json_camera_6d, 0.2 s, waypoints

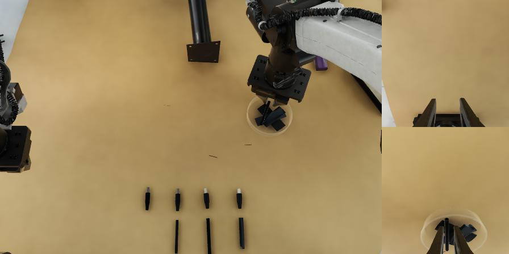R 162 -55 762, 2 41 91, 93 34 -17, 13. L -300 63 650, 2 40 91, 100 1 -2, 30. Camera 711, -1 -40 -92
{"right": {"position": [0.162, -0.055, 0.762], "rotation": [0.377, -0.848, 0.374, 0.926, 0.336, -0.170], "gripper": 0.013}, "left": {"position": [-0.300, 0.063, 0.650], "rotation": [0.013, -0.914, 0.404, 1.000, 0.005, -0.020], "gripper": 0.030}}

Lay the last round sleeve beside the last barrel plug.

{"right": {"position": [0.160, -0.053, 0.773], "rotation": [0.367, -0.854, 0.369, 0.930, 0.330, -0.162], "gripper": 0.013}, "left": {"position": [-0.300, 0.063, 0.650], "rotation": [0.009, -0.916, 0.401, 1.000, 0.006, -0.008], "gripper": 0.031}}
